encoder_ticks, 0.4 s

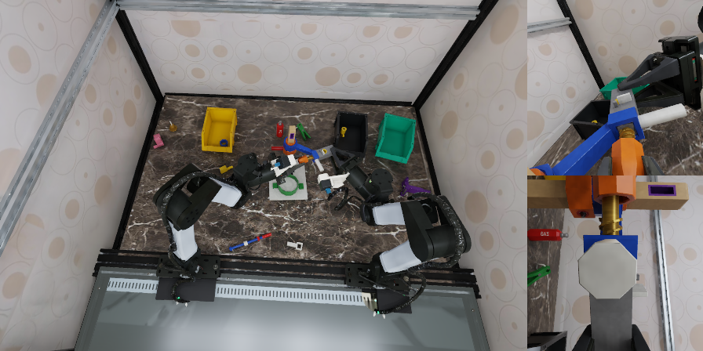R joints 14 89 19 72 -26 -91, 354 -147 190, 78 63 3, -4 0 100, 24. L joints -39 104 37 68 29 20, 315 -39 193, 41 -91 2, -85 -39 -34, 23. Camera -156 48 978, 46 3 -89, 5 -100 0
2204,3059,2259,2871,1752,1016,24,1605,3232,2473,2825,2374,2272,23

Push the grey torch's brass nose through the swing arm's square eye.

2204,3059,2259,2871,1752,1016,0,1600,3231,2473,2817,2364,2271,18
